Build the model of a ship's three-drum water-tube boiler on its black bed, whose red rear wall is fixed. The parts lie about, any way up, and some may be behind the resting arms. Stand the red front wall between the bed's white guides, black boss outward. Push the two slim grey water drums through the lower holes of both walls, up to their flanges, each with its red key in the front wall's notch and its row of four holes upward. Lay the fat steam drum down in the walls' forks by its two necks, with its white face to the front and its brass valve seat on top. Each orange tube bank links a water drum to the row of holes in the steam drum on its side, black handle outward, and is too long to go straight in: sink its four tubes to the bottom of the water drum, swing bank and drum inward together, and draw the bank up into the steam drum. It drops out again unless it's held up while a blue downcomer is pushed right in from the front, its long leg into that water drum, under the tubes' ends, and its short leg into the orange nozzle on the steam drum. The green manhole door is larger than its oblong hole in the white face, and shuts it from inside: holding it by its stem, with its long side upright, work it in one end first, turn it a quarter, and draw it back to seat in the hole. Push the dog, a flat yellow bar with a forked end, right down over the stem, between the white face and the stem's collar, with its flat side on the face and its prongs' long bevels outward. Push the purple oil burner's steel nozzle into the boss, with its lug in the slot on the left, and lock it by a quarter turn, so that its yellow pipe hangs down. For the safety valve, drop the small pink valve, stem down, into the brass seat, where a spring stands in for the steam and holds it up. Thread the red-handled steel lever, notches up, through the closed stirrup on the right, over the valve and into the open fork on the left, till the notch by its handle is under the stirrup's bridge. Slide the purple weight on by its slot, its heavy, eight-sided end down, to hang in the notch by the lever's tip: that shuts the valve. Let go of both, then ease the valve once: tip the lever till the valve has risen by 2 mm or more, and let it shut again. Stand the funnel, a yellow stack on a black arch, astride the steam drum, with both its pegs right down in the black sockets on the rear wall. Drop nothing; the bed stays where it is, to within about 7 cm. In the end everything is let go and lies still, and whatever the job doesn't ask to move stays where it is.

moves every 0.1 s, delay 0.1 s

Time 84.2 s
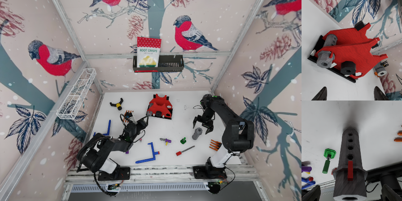C551 R580698339481594470585501447080 L486693367548521585560421486060

R498501501502502499500
R499498501
R499497500
R500497499
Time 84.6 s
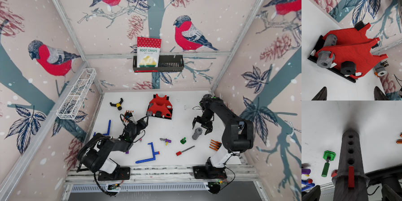C551 R580699339481594471585501447080 L486693367548521585560421486060

R500497499
R500497498
R500496498
R500496498
R500496498
R500496498
R500496498
R500496498
R500497498
R500498498
